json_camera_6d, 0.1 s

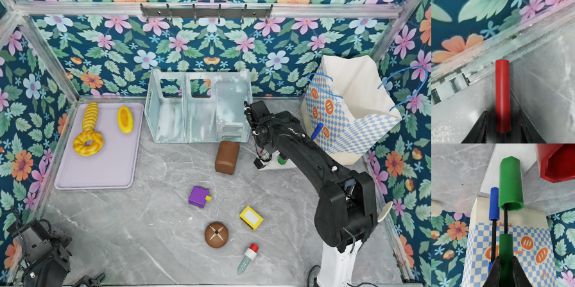R 243 -3 829, 60 6 80, -51 -73 45, 14. L -506 302 787, -57 12 81, 50 -73 46, 35. Camera 853, 1 -53 -85
{"right": {"position": [0.243, -0.003, 0.829], "rotation": [-0.611, 0.677, 0.409, -0.514, -0.733, 0.445], "gripper": 0.014}, "left": {"position": [-0.506, 0.302, 0.787], "rotation": [-0.651, -0.671, -0.354, 0.501, -0.731, 0.463], "gripper": 0.035}}

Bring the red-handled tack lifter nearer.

{"right": {"position": [0.243, -0.003, 0.829], "rotation": [-0.609, 0.680, 0.408, -0.517, -0.731, 0.446], "gripper": 0.000}, "left": {"position": [-0.507, 0.302, 0.786], "rotation": [-0.651, -0.671, -0.354, 0.501, -0.731, 0.463], "gripper": 0.036}}
